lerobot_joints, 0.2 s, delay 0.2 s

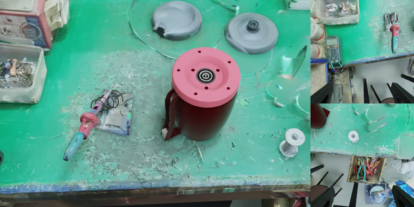R joints -8 85 94 -80 -4 -15, 312 -336 244, 33 4 -94, 14 -99 1, 92. L joints 2 68 78 -67 5 8, 283 309 255, 53 -6 -84, -12 -99 0, 92. Camera -2 3 855, 54 2 -84, 1 -100 -1
{"right_j1.pos": -7.8, "right_j2.pos": 85.1, "right_j3.pos": 94.4, "right_j4.pos": -79.6, "right_j5.pos": -4.2, "right_j6.pos": -15.0, "right_grip.pos": 100, "left_j1.pos": 2.1, "left_j2.pos": 67.7, "left_j3.pos": 78.0, "left_j4.pos": -67.5, "left_j5.pos": 5.4, "left_j6.pos": 7.6, "left_grip.pos": 100}

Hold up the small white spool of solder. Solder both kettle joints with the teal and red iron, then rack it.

{"right_j1.pos": -3.5, "right_j2.pos": 95.0, "right_j3.pos": 94.9, "right_j4.pos": -74.8, "right_j5.pos": -3.1, "right_j6.pos": -20.7, "right_grip.pos": 100, "left_j1.pos": -6.9, "left_j2.pos": 60.6, "left_j3.pos": 62.2, "left_j4.pos": -47.2, "left_j5.pos": 3.1, "left_j6.pos": 1.5, "left_grip.pos": 100}
